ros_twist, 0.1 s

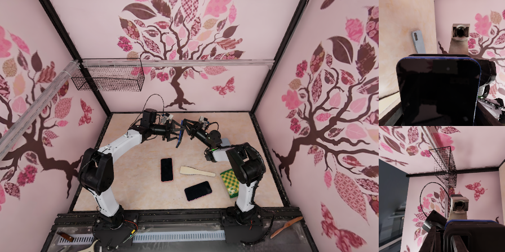R 421 -37 262, 59 76 28, 5 31 -95, 16. L 377 -9 229, 9 -94 -33, -6 -33 94, 74. Camera -127 -41 893, 64 -2 -77, -3 -100 0

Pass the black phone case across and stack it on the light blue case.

right_twist: {linear: {x: 0.001, y: -0.003, z: -0.003}, angular: {x: 0.00, y: 0.00, z: 0.00}}
right_gripper: {position: 0.015}
left_twist: {linear: {x: -0.016, y: -0.020, z: -0.003}, angular: {x: 0.02, y: -0.01, z: -0.04}}
left_gripper: {position: 0.063}
